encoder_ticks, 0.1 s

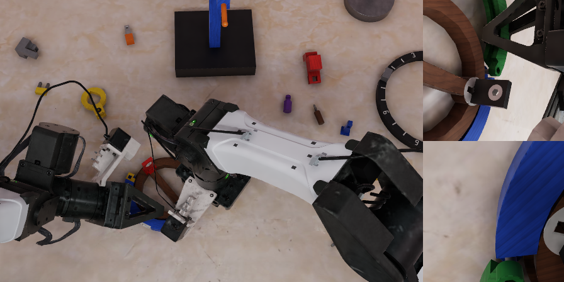R joints 52 123 87 -57 3 -93, 248 -10 20, 1 -6 -100, 59 81 -5, 17. L joints -19 87 26 -1 55 -16, 203 95 59, 0 -86 -51, -28 -49 82, 30. Camera -6 -1 845, 39 0 -92, 0 -100 0
2638,3452,3043,1401,2079,985,17,1837,3041,2347,2036,2673,1861,30

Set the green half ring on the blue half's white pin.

2639,3443,3040,1403,2080,984,2,1837,3041,2347,2036,2673,1861,30
